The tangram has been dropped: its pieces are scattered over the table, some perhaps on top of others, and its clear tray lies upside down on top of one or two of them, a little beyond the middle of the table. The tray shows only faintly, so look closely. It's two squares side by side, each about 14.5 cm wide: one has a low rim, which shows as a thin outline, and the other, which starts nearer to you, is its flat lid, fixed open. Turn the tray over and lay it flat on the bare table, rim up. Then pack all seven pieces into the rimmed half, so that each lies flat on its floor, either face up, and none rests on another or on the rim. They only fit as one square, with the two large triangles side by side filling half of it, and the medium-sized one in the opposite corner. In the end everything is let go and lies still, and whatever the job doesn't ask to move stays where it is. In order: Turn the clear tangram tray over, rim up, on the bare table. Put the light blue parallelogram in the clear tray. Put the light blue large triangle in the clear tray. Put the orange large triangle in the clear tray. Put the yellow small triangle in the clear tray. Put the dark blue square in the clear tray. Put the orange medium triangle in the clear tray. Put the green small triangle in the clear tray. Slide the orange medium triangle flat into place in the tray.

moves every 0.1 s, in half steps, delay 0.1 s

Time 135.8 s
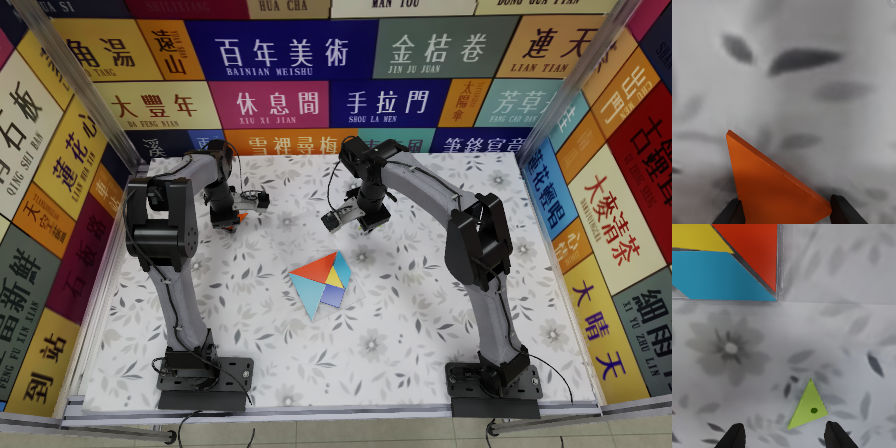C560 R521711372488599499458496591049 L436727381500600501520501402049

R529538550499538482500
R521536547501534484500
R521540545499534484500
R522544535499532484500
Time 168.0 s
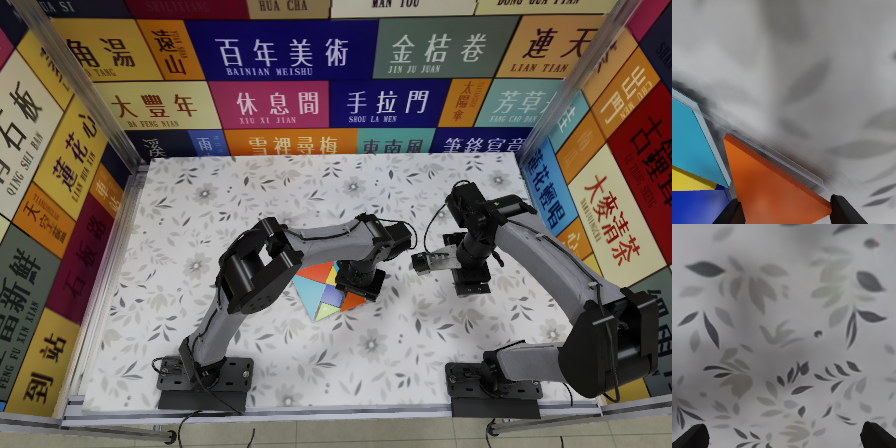C560 R571702333498600499495501600091 L518725330495599485594499466049

L494498524
L495498522
L492498524
L494498524
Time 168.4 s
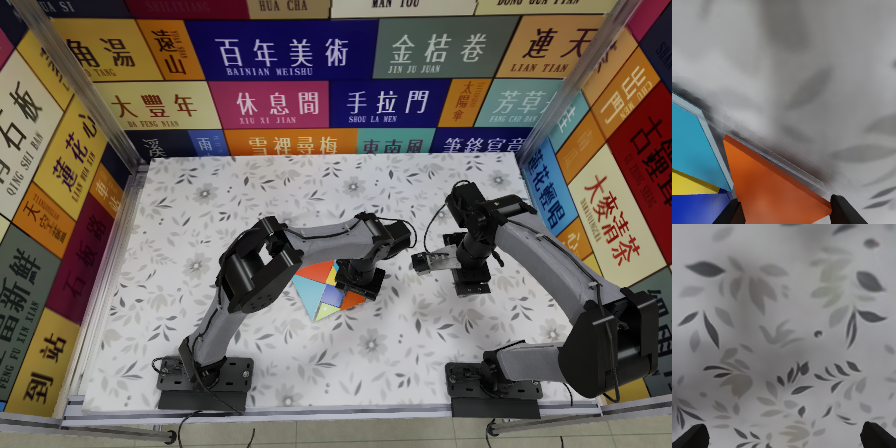C560 R571702333498600499495501600091 L519726331495599485594499465049

L493498520
L493498512
L494498504
L494498502
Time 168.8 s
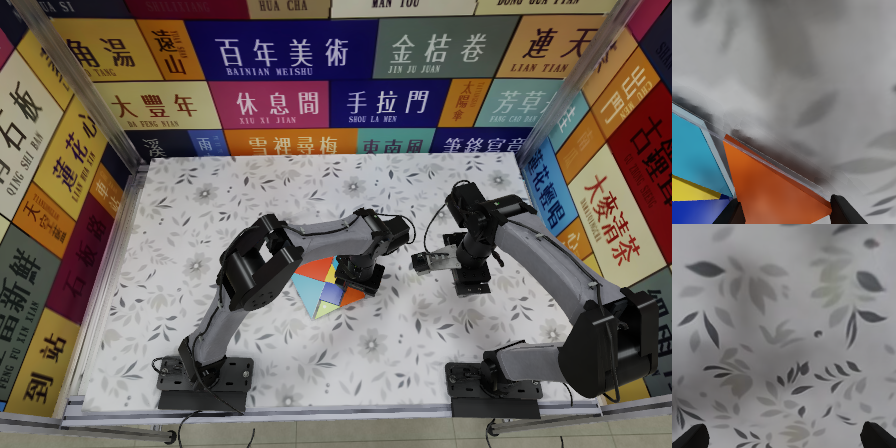C560 R571702333498600499495501600091 L518726333496599485594499465049

L496498502
L496498500
L496498500
L496498498
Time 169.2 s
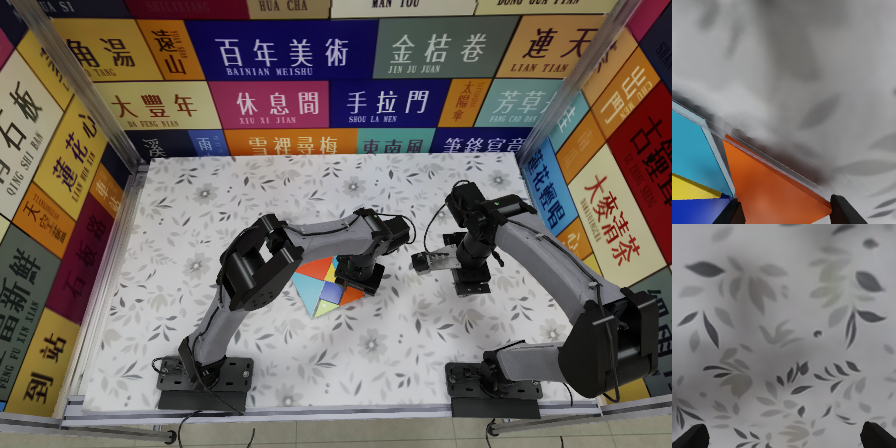C560 R571702333498600499495500600091 L518726334495599486594500465049

L496500496
L498498496
L498500496
L498500496
L498500496
L496498498
L496498502
L496498504
L498498506
L499498508
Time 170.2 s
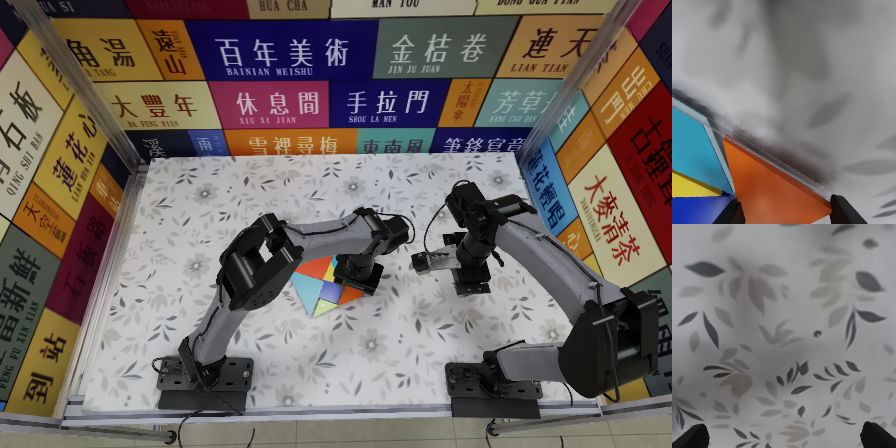C560 R571702333498600499495500600091 L517725334494599486594501465049

L499498508
L502500506
L506500504
L506500502
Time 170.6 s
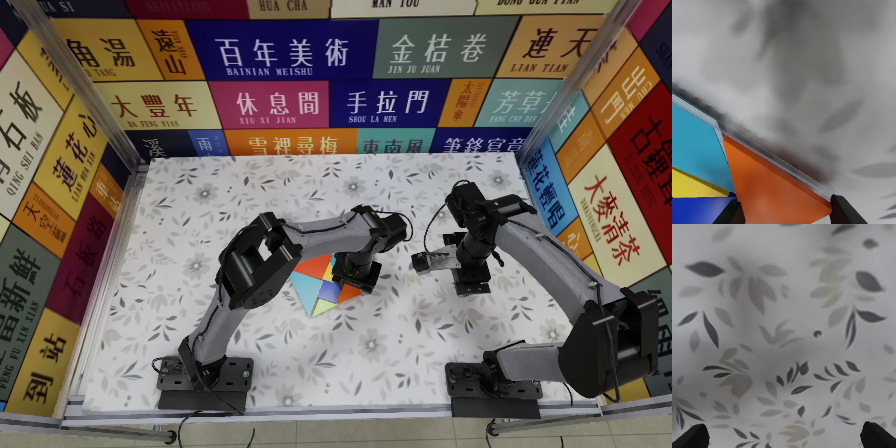C560 R571702333498600499495500600091 L516725335493599486594502466049

L506500502
L506500502
L506500500
L506500500
L506500500
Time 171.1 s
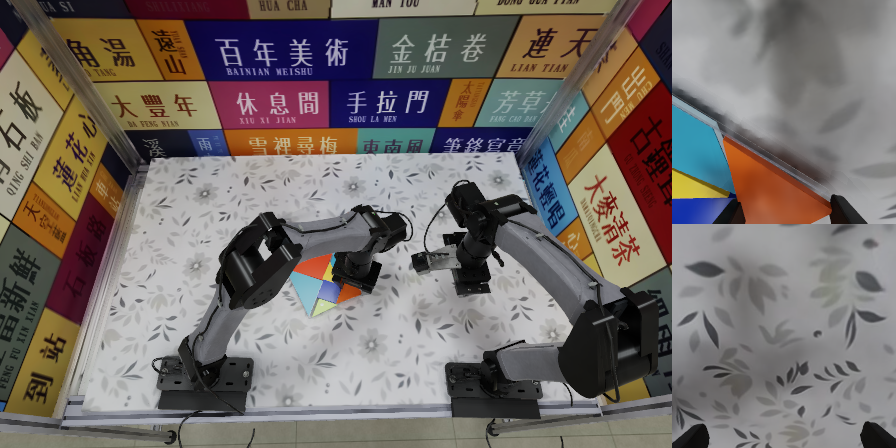C560 R571702333498600500495500600091 L517725335493599486594501465049

L506500500
L506500500
L506500500
L506500500
L506500500
L504500500
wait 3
L504498502
L504498504
L502498506
L499498508
L500500506
L500500506
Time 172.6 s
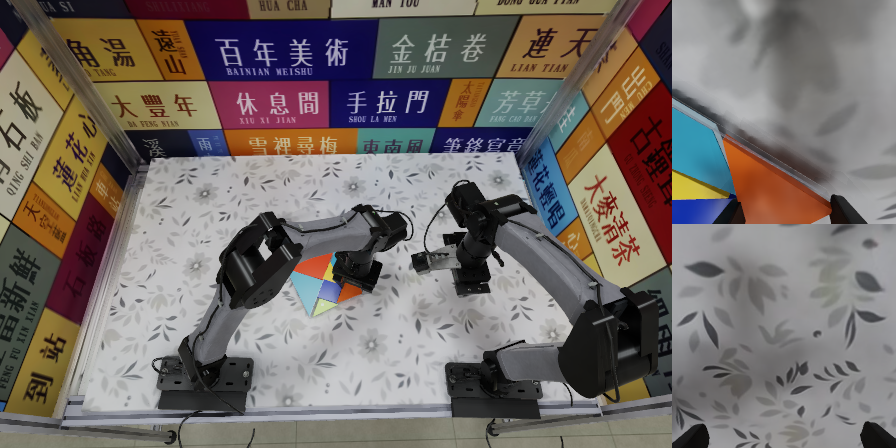C560 R571702333498600500495500600091 L517725336494599486594501465049

hold
hold
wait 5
L500500500502500500514
L500500500502500500510
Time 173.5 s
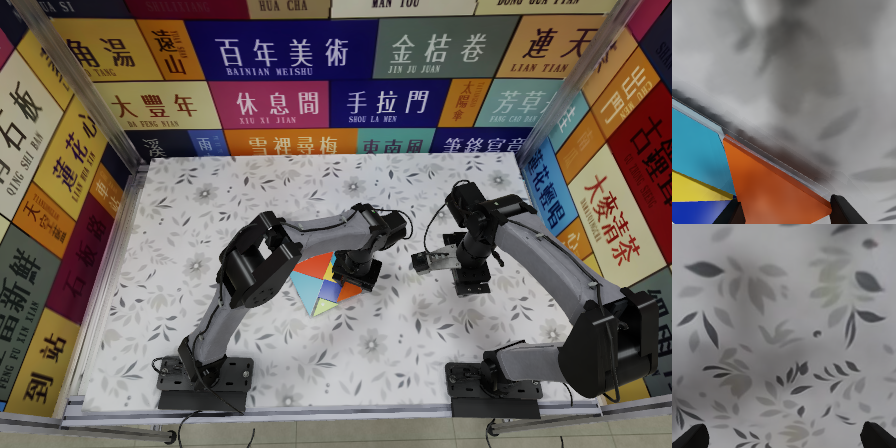C560 R571702333498600500495500600091 L517725336494599486594501465053

L500500500502500500505
hold
hold
hold
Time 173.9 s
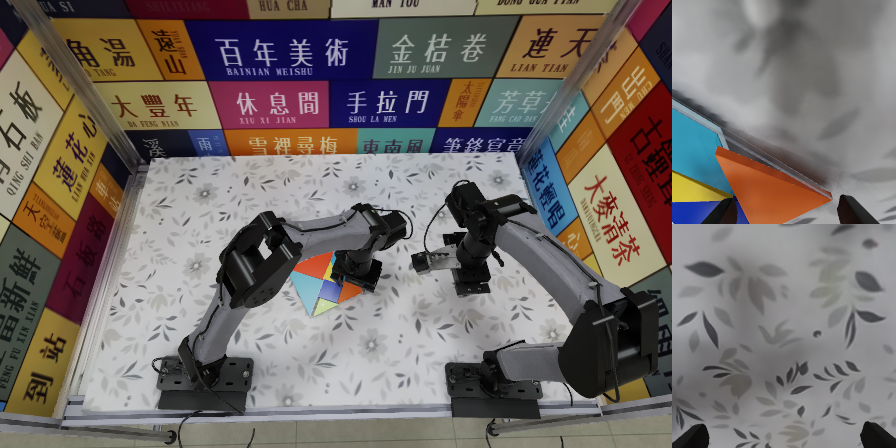C560 R571702333498600500495500600091 L517725336494599486594501465059

hold
hold
hold
hold
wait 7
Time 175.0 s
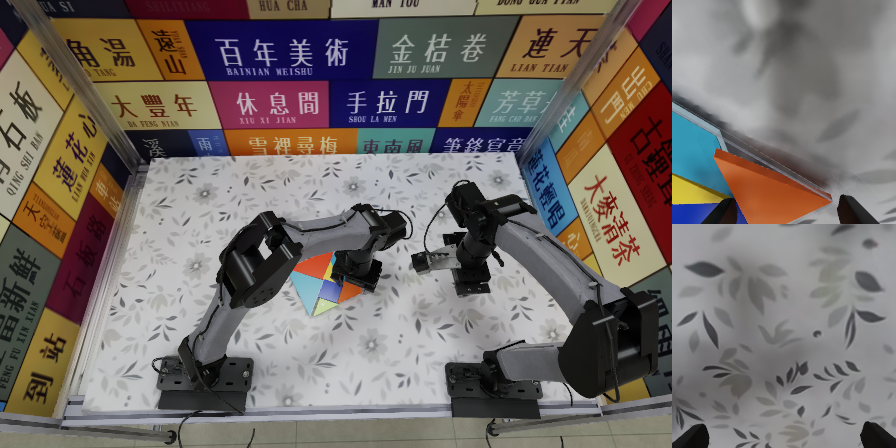C560 R571702333498600500495500600092 L517725336494599486594501465059

hold
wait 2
L500496500500500498489
L500496500500500498489
L500498500500500500494
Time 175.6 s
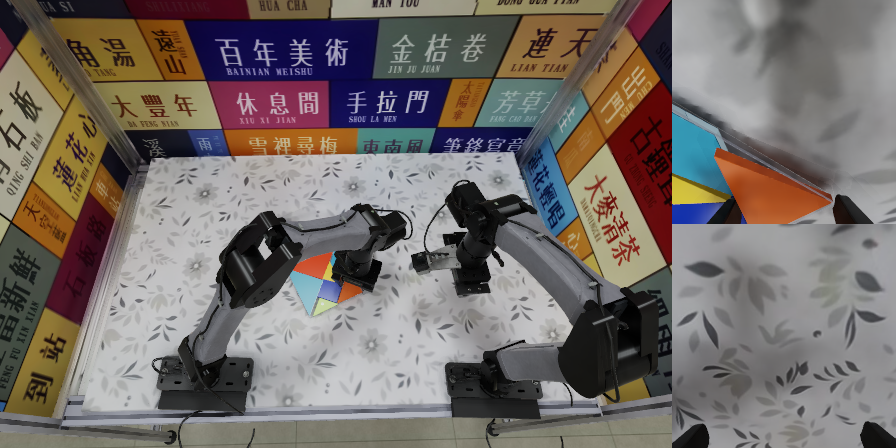C560 R571702333498600500495500600092 L517725336494599487594501465049

hold
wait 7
L500498500500500500494
L500498500500500500494
hold
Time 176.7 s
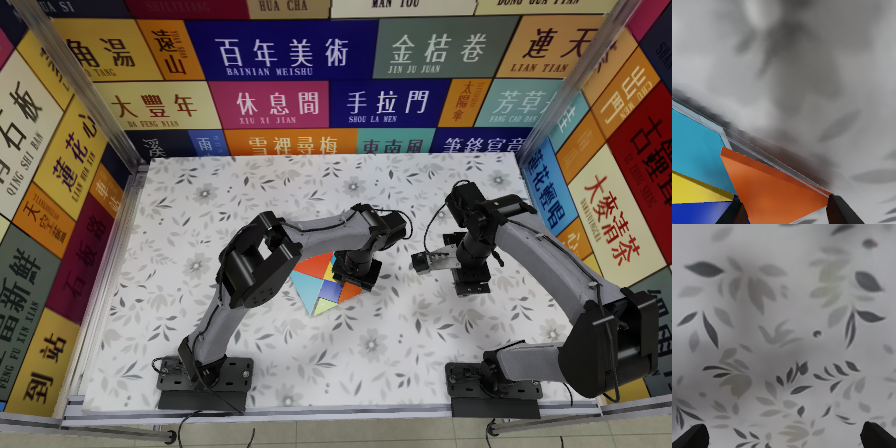C560 R571702333498600500495500600092 L517725336494599487594501465046

hold
hold
hold
L500500500498500500510
L500500500498500500510
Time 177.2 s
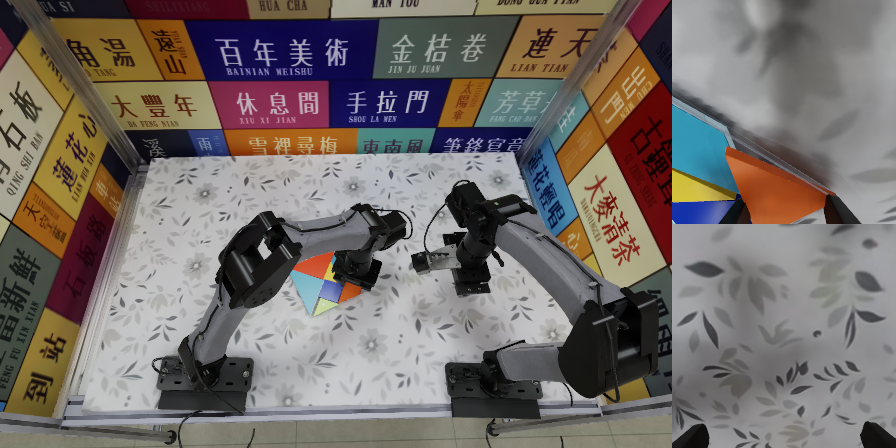C560 R571702333498600500495500600092 L517725336494599487594501465048

L500500498498500500506
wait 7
L500490500
L500478500
L493472512500502494461
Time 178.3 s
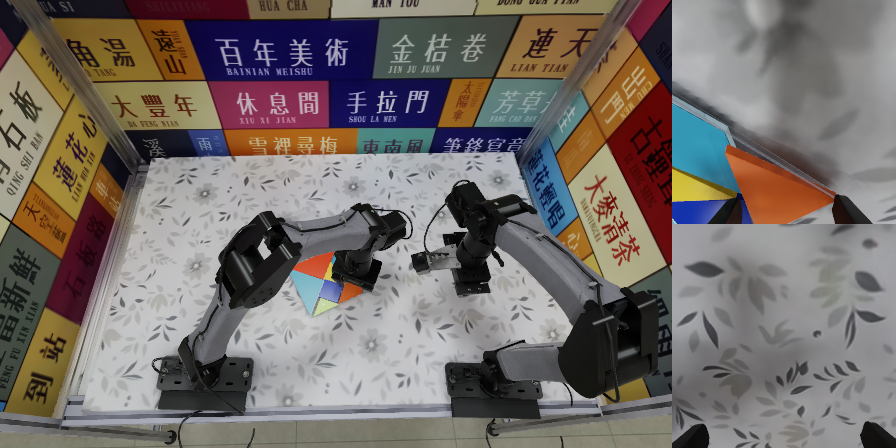C560 R571702333498600500495500600092 L517724336494599487594501465053

L484472525501504490461
L471476538501506484479
L467476546501506480500
L475482539501508480500
